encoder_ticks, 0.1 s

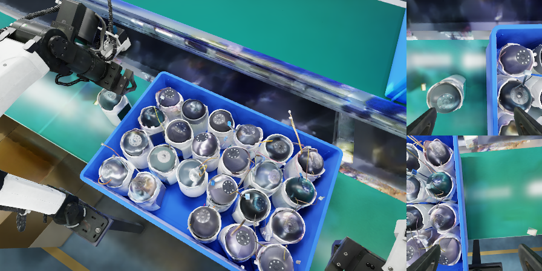R joints -4 62 78 -78 0 0, 226 -328 269, 46 -4 -89, -8 -100 0, 91. L joints 7 90 88 -63 5 7, 366 342 227, 43 -3 -90, -1 -100 2, 92. Camera 117 -60 735, 37 20 -90, 48 -88 0
2000,2754,2931,1157,2051,2049,91,2126,3068,3050,1328,2100,2122,92

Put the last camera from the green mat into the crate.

2000,2754,2931,1157,2051,2049,91,2227,3068,3003,1322,2084,2129,92
